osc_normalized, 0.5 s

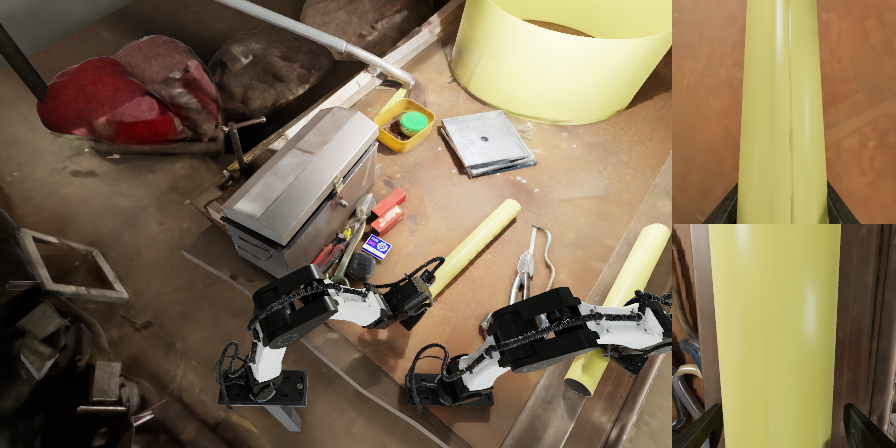R 87 -551 114, 23 -20 -95, -66 -75 0, 84. L 212 -153 22, 42 -44 -79, -72 -69 0, 49. Camera -192 16 997, 56 3 -83, 2 -100 -3

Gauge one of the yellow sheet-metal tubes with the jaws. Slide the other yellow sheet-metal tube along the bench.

[0.211, -0.191, 0.321, -0.068, -0.068, -0.007, -0.78, -0.049, 0.066, -0.014, 0.003, 0.000, -0.009, -0.32]
